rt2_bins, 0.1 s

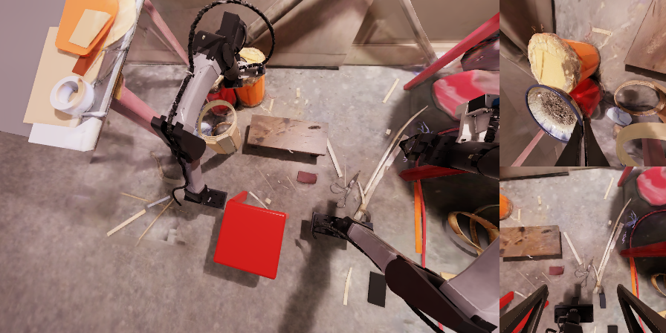R 276 -361 317, 48 -1 -88, -1 -100 1, 93. L 497 223 224, 46 10 -88, -86 -20 -47, 5. Camera 67 19 730, 17 14 -98, 21 -97 -11

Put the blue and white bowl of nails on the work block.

0 128 128 128 128 128 128 0 121 119 123 128 129 128 255
